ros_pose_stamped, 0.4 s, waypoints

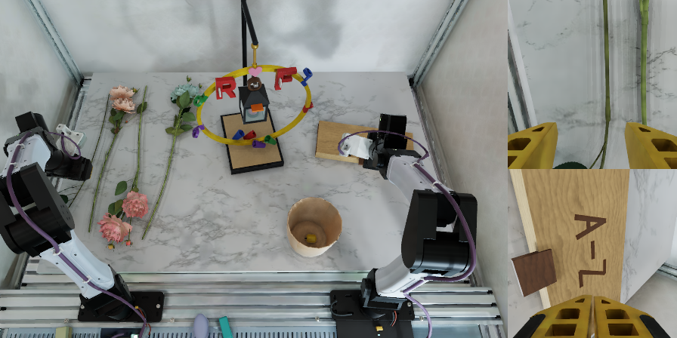R 410 -352 94, 66 -11 -74, 73 -15 67, 0. L 347 474 64, 29 3 -96, -12 -99 -7, 43. Camera -158 -9 950, 50 -1 -87, -1 -100 1
right_pose: {position: {x: 0.4098, y: -0.3524, z: 0.0936}, orientation: {x: 0.722, y: 0.593, z: 0.233, w: 0.271}}
right_gripper: {position: 0.0000}
left_pose: {position: {x: 0.3468, y: 0.4742, z: 0.0639}, orientation: {x: -0.987, y: 0.066, z: -0.145, w: 0.023}}
left_gripper: {position: 0.0432}

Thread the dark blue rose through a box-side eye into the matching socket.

right_pose: {position: {x: 0.4100, y: -0.3524, z: 0.0938}, orientation: {x: 0.721, y: 0.593, z: 0.233, w: 0.271}}
left_pose: {position: {x: 0.3469, y: 0.4717, z: 0.0582}, orientation: {x: -0.988, y: 0.061, z: -0.137, w: 0.019}}
left_gripper: {position: 0.0384}
